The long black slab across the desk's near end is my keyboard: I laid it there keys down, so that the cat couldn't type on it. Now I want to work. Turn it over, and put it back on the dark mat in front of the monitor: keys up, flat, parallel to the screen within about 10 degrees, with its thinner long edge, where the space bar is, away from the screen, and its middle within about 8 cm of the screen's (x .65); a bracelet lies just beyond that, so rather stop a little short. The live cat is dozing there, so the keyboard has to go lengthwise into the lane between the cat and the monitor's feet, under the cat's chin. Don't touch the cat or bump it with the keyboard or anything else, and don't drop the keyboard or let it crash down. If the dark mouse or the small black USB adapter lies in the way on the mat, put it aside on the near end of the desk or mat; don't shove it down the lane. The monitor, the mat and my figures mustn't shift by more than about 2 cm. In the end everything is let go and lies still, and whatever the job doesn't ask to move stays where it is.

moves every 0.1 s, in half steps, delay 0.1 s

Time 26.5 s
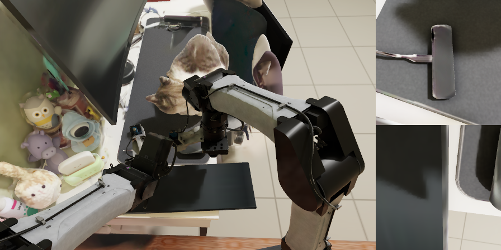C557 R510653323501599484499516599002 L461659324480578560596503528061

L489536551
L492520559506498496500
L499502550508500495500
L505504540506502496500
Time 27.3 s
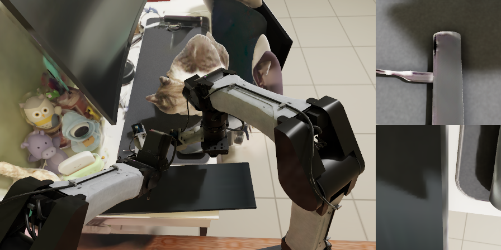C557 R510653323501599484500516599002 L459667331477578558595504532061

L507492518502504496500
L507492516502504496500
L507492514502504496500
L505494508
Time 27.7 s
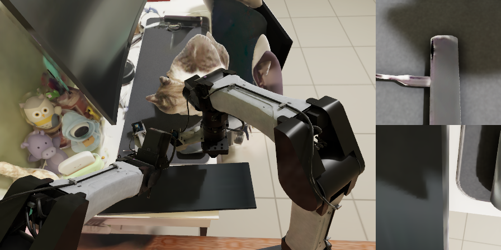C557 R510653323501599484500516599002 L459667332478578558595503531061

L502496504
L502498502
hold
L500496502
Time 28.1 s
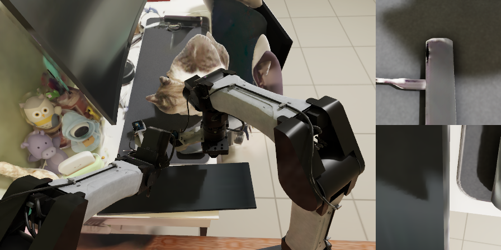C557 R510653323501599483500517599002 L460667332480578559595502530061

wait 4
R516498501 L498504504
R528498500 L497508508
R534498500 L497512510
R534490504 L497514508
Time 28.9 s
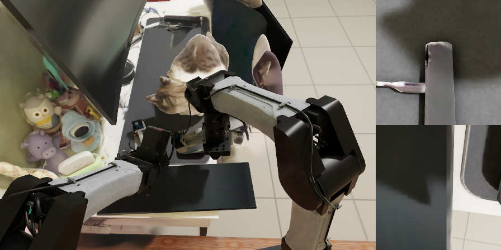C557 R511654322501598482499518598002 L460666333480578559595502530060

R526484506506500502500 L498512506
R519482507508498501500 L500510504
R510484505508498501500 L500512506
R508488505506498502500 L499516508502500500500
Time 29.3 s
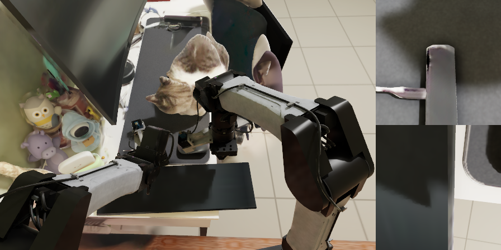C557 R515654322501598481500519598002 L459668334479578559595502530060

R506488506 L497518510
R506488506 L497518512
R506488506 L498514506
R506486506 L500510504
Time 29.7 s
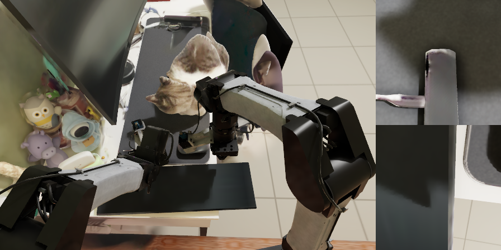C557 R516655322501598482499518598002 L459669336479577560595502531060

R504488506 L500508500
R502492504 L500508500
R502496502 L500508498
L500508498
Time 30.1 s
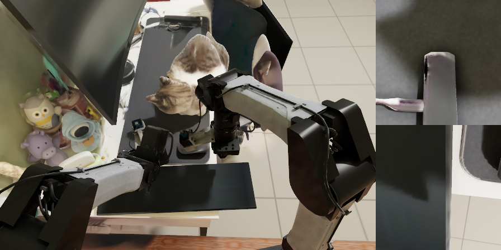C557 R516653322500599484499516599002 L459670337479577560595501531060

L500506498
L500506498
L500506496
L500504496
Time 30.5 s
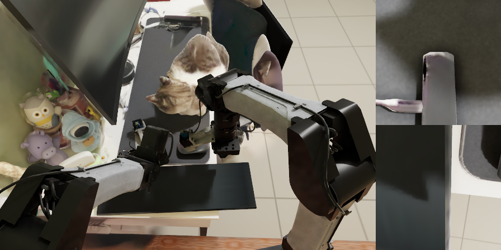C557 R516653322501599484499516599002 L459670337480577560595501530060

L500504496
L500504496
L500504496
L500504496
L500504496
L500504496
L500504496
L500504496
L500504496
L500504496
L500504496
L500504496
L498504496
L498504496
L500502498492500499495
L500500500486500497495
L500500500488500497492
L502496502494502496492
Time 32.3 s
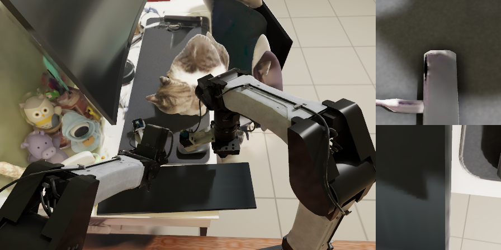C557 R516653322501599484499516599002 L459671337480579557595503530055

L500496500498500498492
L498494500498500498492
L497466492500500500492
L499436484500500500492
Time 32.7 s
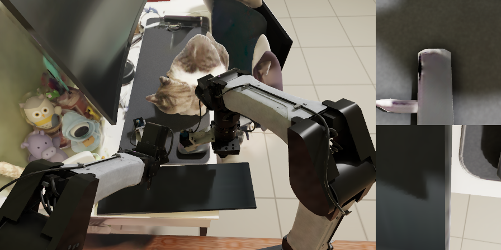C557 R516653322501599484499516599002 L459671337481581556596502529044

L499416480500498500492
L496410464506502498492
L489420451510502497492
L486446443506504500492
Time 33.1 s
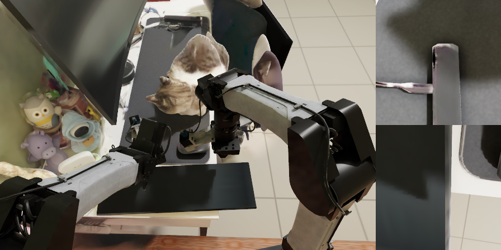C557 R516653322501599484499516599002 L458662332481582554595503530033

R470504500 L481472429502506500492
R440506502 L481484425502508500492
R420510503 L481486421504510500492
R408522498496502496500 L479480425506510500492
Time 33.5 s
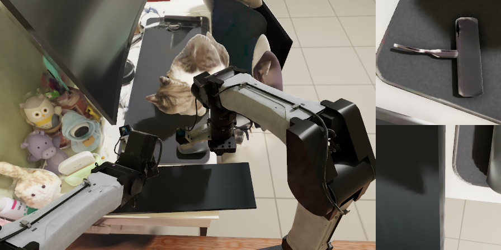C557 R514651324500599486498514599002 L455659322481582554596503529023

R411528492494506496500 L475478432508510499492
R415526492494508496500 L473482434506510500495
R415524492496508496500 L460488443504512502500
R411524494496508496500 L445494452504512502500
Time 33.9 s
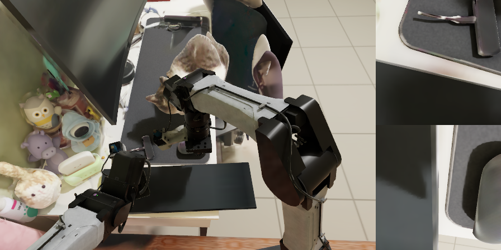C557 R497653325500599488496512599002 L450657308484582556597501525013

R413526494494508496500 L437498458504512502500
R415530492494508496500 L437500462504516502500
R417532490494508496500 L438500466504520502500
R423532489494506496500 L442500472504522502500
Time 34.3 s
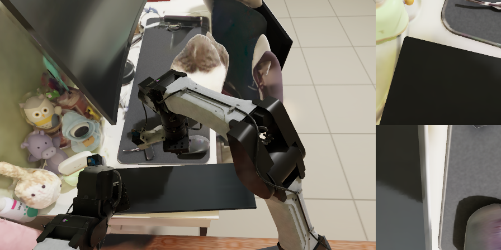C557 R485654326499599489497511599002 L439658302484582555596501527013

R435546488492506495500 L471498484504522504500
R453558487492506495500 L500494498504524504500
R469564488492506495500 L516492505506522502500
R479564489494504494500 L513492507506514502500
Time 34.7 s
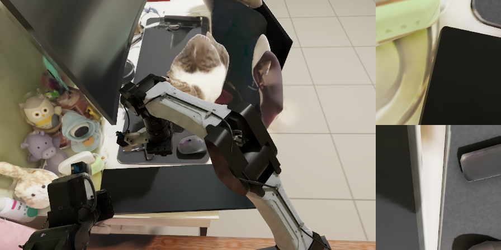C557 R473657327499599489498511599002 L430659297485583554597501524013

R479556493 L509490507508510501500
R480552495 L507490508508508503500
R482550495 L503490508508504501500
R485552493 L501492508506502502500
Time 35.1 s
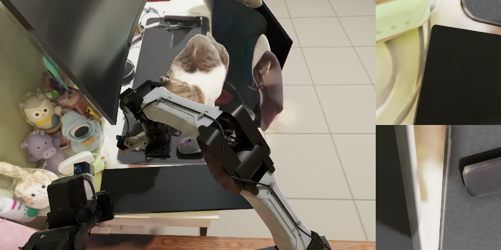C557 R472662327500599488499512599002 L432659297488582555598501519013

R489554489 L501494508
R491556487496502496500 L500496506
R491556487494502496500 L500498504
R493550486496502496500
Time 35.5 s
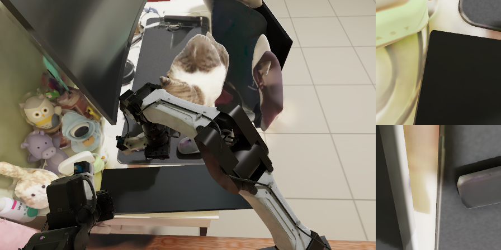C557 R471665327500599488499512599002 L432658298488581557598501518013

R493546486494502496500
R495540484496502496500
R495536486496502496500
R495536484496500496500
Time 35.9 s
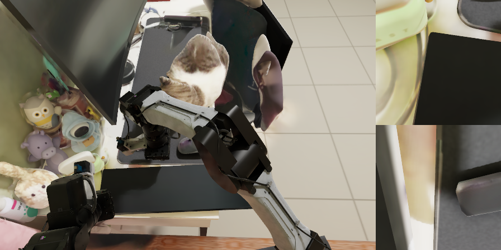C557 R471666327500599488500512599002 L432658298489581558598501518013

R497536484494500496500
R497532486494500496500
R499522492
R500508498
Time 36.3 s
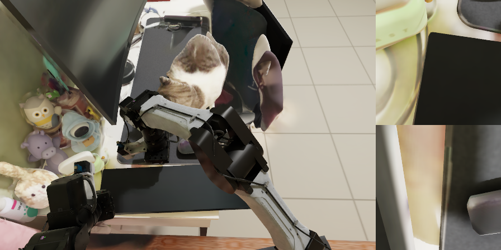C557 R470670326501599487499513599002 L432658298489581558598501518013

hold
R498496500
hold
R500496500
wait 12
R501498492
R503498482
R514496469498500496500
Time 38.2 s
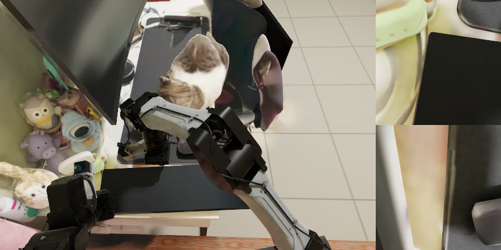C557 R470671325502599485500515599002 L432658298489581558598501518013

R523494458493500492500
R527490458491500493500
R538490443485500487500
R549490430479500481500
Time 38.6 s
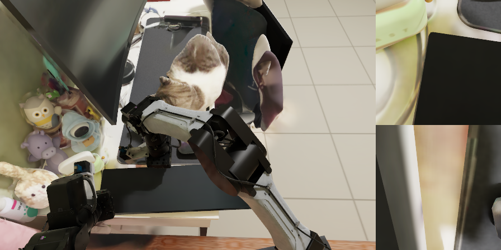C557 R472672323501599486500514599002 L432658298489581558598501518013

R560492416474500476500
R568492409472500474500
R572492403468500472500
R570494405468498472500
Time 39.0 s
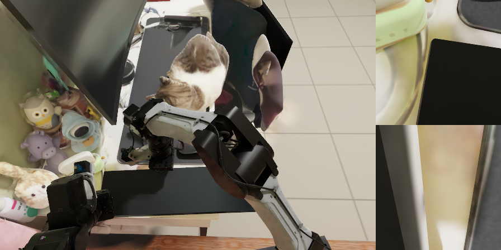C557 R474671321501599487500513599001 L432658298489581558598501518013

R564494409470498474500
R562494410470498476505
R562494410470500476505
R560494412470500478500
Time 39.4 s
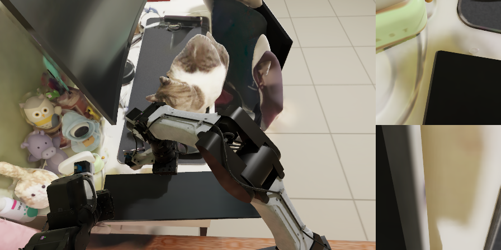C557 R477671317503599486500514599001 L432658298489581558598501518013

R556494414473500480500
R554494414473500480500
R554494414473500480500
R552492416473500480500
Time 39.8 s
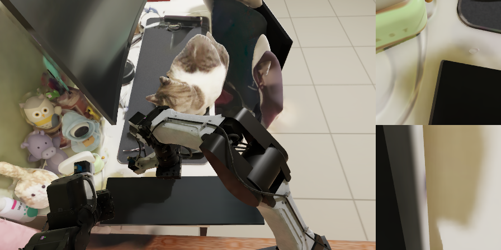C557 R480671315504599486501514599001 L432658298489581558598501518013

R552492416473498482500
R552492416473498482500
R552492416473498482500
R549492420473498482500
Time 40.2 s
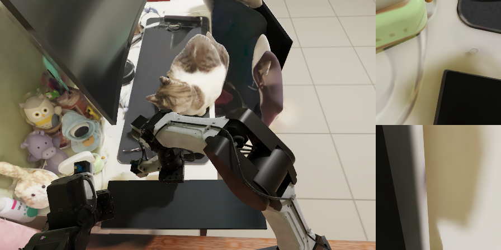C557 R482671312505599486501514599001 L432658298489581558598501518013

R543492427473498482500
R519488455481500489500
R498484478488500497500
R495484482490500499500
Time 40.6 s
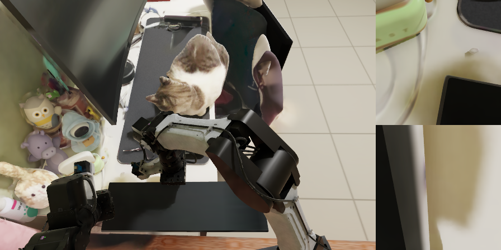C557 R483671311505599486501514599001 L432658298489581558598501518013

R484474499494500502500
R477470514500498506500
R473470520503498508500
R486452523502500506500
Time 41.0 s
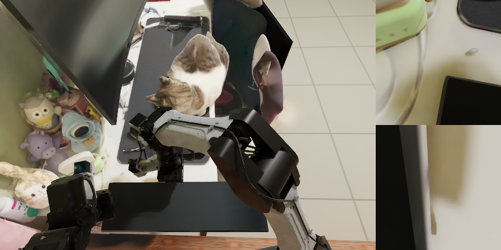C557 R481668311504599485501515599001 L432658298489581558598501518013

R502430522
R507440516
R509460509
R512480503
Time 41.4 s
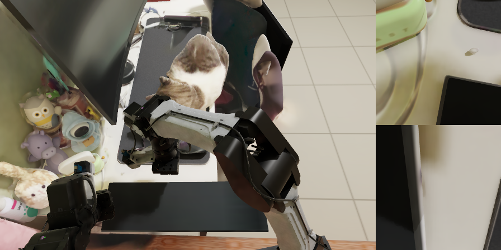C557 R478661314501599486501514599001 L432658298489581558598501518013

R508484503
R502484506
R501486508
R499486508
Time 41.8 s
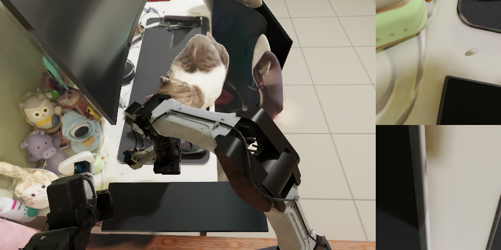C557 R480660313503599485501515599001 L432658298489581558598501518013

R497486508
R496490504
R498494502
hold
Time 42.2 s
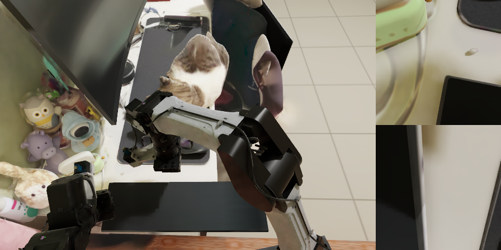C557 R480658314501599486500514599002 L432658298489581558598501518013

hold
hold
hold
R508498473516500499540 L500500500500500500539
R515492449532500500540 L500500500500500500539
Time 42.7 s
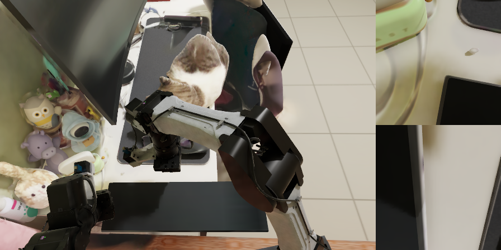C557 R480658314501599486500514599011 L432658298489581558598501518021

R521484430546500499540 L500500500500500500522
R507478431554502502540
R504486444558506504540
R511494451560512504524
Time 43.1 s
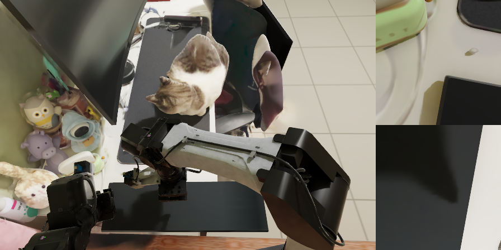C557 R484653300501600504495496600077 L432658298489581558598501518051

R513498453560514502510
R511492455562514504500
R509492461563514506500
R512494465563516506500
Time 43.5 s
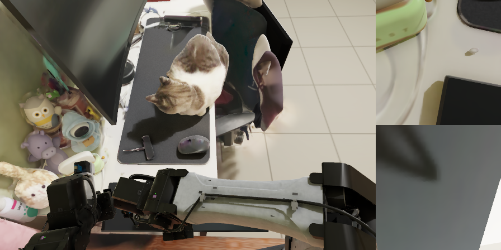C557 R486652287500596529492471595093 L432658298489581558598501518051

R511498479561516506500 L519500521500498500500
R507500487557516506500 L541500543498496500500
R510502495551516507500 L550494559500492500500
R512508495550514503500 L543480577504484500500
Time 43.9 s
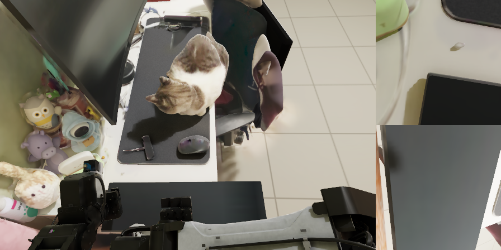C557 R487650279498586551494449586093 L438661299491584553599501514051

R514512495550512501500 L540468589512478501500
R512512495548510499500 L538464592516478501500
R512510495550508501500 L542470587514480501500
R512508493550508503500 L542474583510478499500
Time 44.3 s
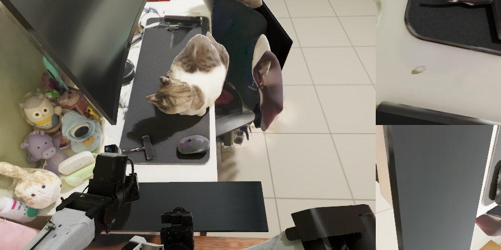C557 R487652275499577564496436577093 L446661308489586550599502517051

R509504491550506503500 L544476581510480499500
R506506494550504505500 L540488583510482499500
R500508494553502506500 L534502582508482501500
R498508496549502507500 L525506576506484502500
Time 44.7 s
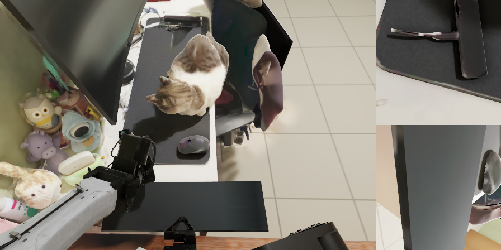C557 R489655271502562579496422562093 L455661320486586550597502523051

R498520502549500507500 L517510573508486501500
R497526508545498507500 L511510565510490501500
R497530510543496507500 L506514560510492501500
R495526508536496506500 L506512552510494501500
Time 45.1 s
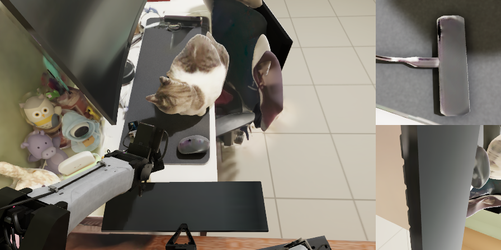C557 R489659270503549587497413549093 L458665327484586549596503527051

R492514507528494506500 L503500544510494501500
R492500507522492504500 L499498538510494501500
R494492506518492503500 L496498534508494501500
R496492504516490499500 L494504530508496501500
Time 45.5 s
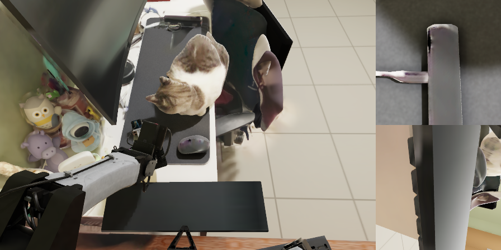C557 R489664271503540592501408540093 L459669332484586549596502528051

R496494504514490497500 L492508529506496502500
R498496504514490497500 L494506526506496502500
R500498504512492497500 L494508524506498502500
R502498504510496497500 L492506525506498502500
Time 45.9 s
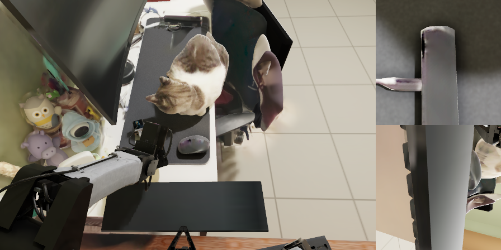C557 R488663271501537593501407537093 L460671333484585550596501529051

R502498504506498498500 L491506521
R504498504 L491506515
L491506511
L491506509
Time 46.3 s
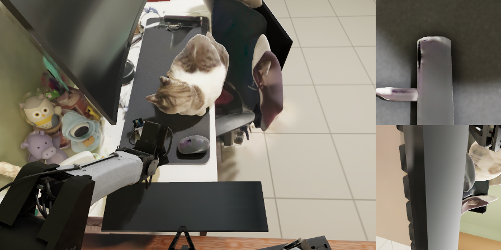C557 R488663271499533594499406533093 L460671335484584552596500529051

L491506509
L491506509
L492506507
L494506502
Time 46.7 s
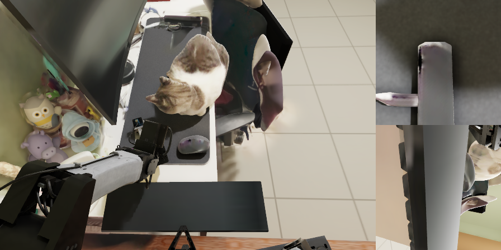C557 R489663271499533594499406533093 L460671336483583553596500530051

L496506498
L496506494
L498506494
L498506494
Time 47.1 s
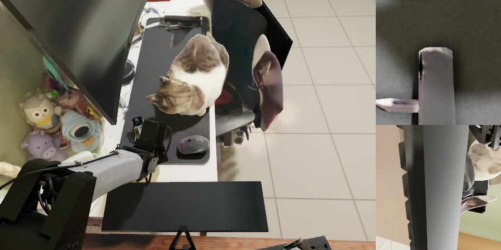C557 R489663271499533594499406533093 L459671337483583553596501529051

L498506494496498502495
L498504494498498502495
L498504494498500500492
L499504492496500500492
L499506492496500500492
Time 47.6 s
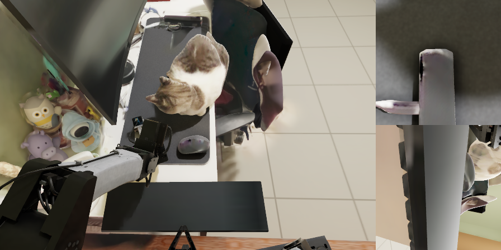C557 R489663271499533594499406533093 L459671337483583553595501530043

L499504492496500500492
L500504494498500500492
L500504494498500500492
L502504494498500500492
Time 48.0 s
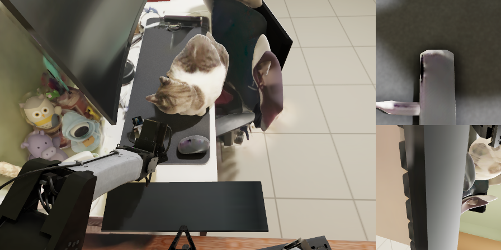C557 R489663271500533594499406533093 L459671337482583553595501530032

L502504494498500500492
L502504494498500500492
L502504494498500500492
L500504494498500500495
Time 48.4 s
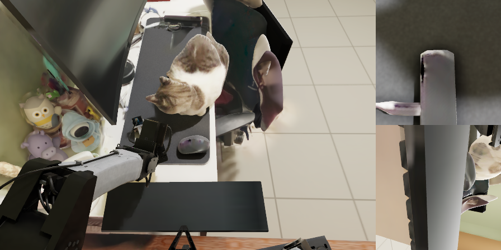C557 R489663271500533594499406533093 L459671337482583553595501530025

L500504494498500500495
L500504494498500500506
L500504494
L500504494
L500504494
L500504494
L498504494
L498504494
L498504494
L501462486
L502422476500500500500
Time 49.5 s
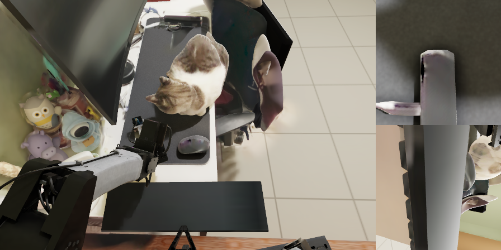C557 R489663271500533594499406533093 L459671337482583553595501530025

L489416453500508500500
L482414449510516497500
L483430463516518497500
L482444465516522497500
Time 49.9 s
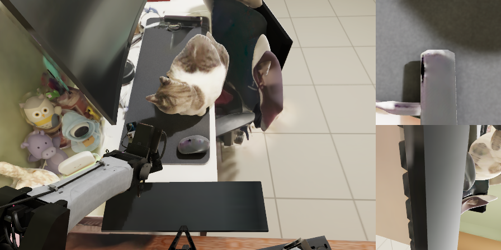C557 R489663271500533594499406533093 L456665325483587547596505527025

L478450469518524497500
L476450468520526497500
L476448468522530495500
L473454460520532497500
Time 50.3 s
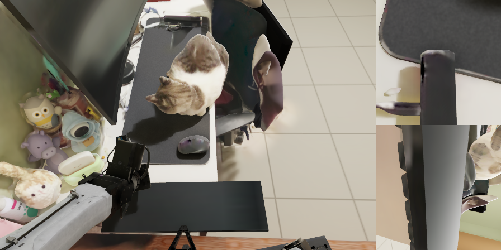C557 R489663271500533594499406533093 L450664313488587547598504518025

L475456464520532497500
L475458464518534499500
L474456466520536499500
L474460466518534501500
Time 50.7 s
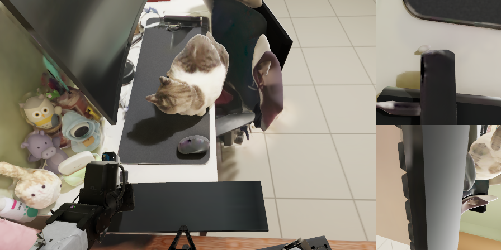C557 R489663271500533594499406533093 L443663301495587548600501508025

L460464479518534501500
L449468491518534501500
L446470502518534501500
L445474512520536505500
